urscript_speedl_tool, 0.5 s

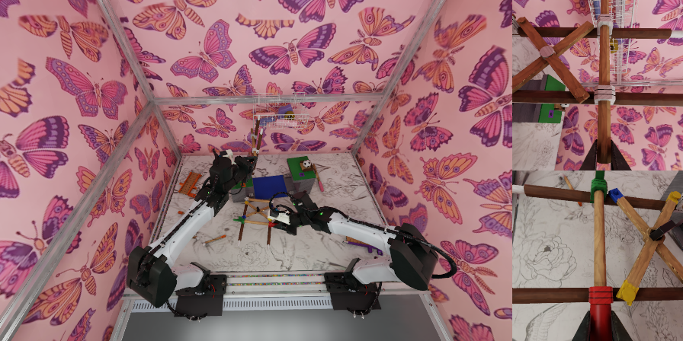R 77 775 329, -72 69 10, 13 -1 99, 16. L -11 531 496, 61 11 79, 15 -99 2, 11. Camera 886, -1 77 64, 100 1 0

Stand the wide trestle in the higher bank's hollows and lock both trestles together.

speedl(in_tool([0.050, -0.029, -0.060, 0.12, 0.16, -0.11]), a=5) # right
rq_move(255) # right
speedl(in_tool([0.000, 0.000, 0.000, 0.00, 0.00, 0.00]), a=5) # left
rq_move(255) # left
